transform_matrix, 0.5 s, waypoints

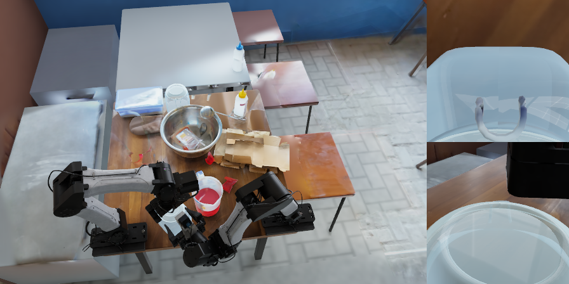R 10 94 88, 81 56 -16, 57 -82 2, 87. L 45 118 98, 3 4 -100, 57 -82 -1, 94. Camera -376 18 1111, 56 -7 -83, -12 -99 0
right matrix: 0.117 0.570 0.814 0.010 0.107 -0.822 0.560 0.094 0.987 0.022 -0.157 0.088; gripper: 0.087
left matrix: 0.824 0.566 0.035 0.045 0.565 -0.824 0.041 0.118 0.052 -0.014 -0.999 0.098; gripper: 0.094

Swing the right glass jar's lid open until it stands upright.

right matrix: 0.128 0.584 0.801 0.011 0.152 -0.810 0.566 0.092 0.980 0.049 -0.192 0.075; gripper: 0.086
left matrix: 0.814 0.580 0.029 0.037 0.579 -0.814 0.035 0.111 0.044 -0.011 -0.999 0.101; gripper: 0.095
